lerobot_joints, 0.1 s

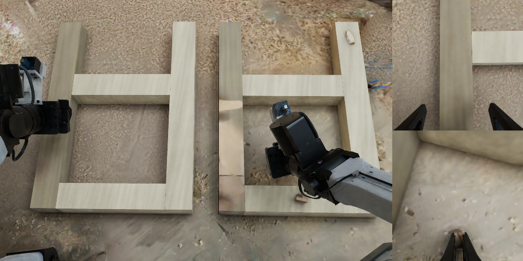R joints 33 86 32 -9 9 16, 273 -163 14, 47 12 -87, 25 -97 0, 11. L joints 7 81 48 -28 4 6, 335 337 92, 49 0 -87, -2 -100 -1, 78. Camera -1 -1 859, 36 3 -93, 0 -100 -3
{"right_j1.pos": 33.3, "right_j2.pos": 85.8, "right_j3.pos": 32.4, "right_j4.pos": -8.6, "right_j5.pos": 9.1, "right_j6.pos": 16.1, "right_grip.pos": 11, "left_j1.pos": 6.8, "left_j2.pos": 80.8, "left_j3.pos": 47.8, "left_j4.pos": -27.7, "left_j5.pos": 3.6, "left_j6.pos": 6.5, "left_grip.pos": 83}

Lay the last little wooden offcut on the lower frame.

{"right_j1.pos": 33.2, "right_j2.pos": 84.4, "right_j3.pos": 32.8, "right_j4.pos": -9.7, "right_j5.pos": 9.0, "right_j6.pos": 16.0, "right_grip.pos": 6, "left_j1.pos": 6.8, "left_j2.pos": 80.8, "left_j3.pos": 47.8, "left_j4.pos": -27.7, "left_j5.pos": 3.6, "left_j6.pos": 6.5, "left_grip.pos": 83}
